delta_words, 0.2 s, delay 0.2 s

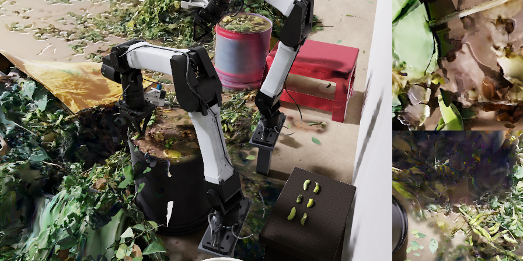R 18 544 1286, -44 88 18, 38 0 93, 94. L -170 704 946, 3 100 -4, 78 -5 -63, 25. Camera 1048, 0 60 80, 100 0 0

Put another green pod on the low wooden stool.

R right 0 open 1 L right 1 down 13 tipaway 2 ccw 1 tipleft 1 open 1
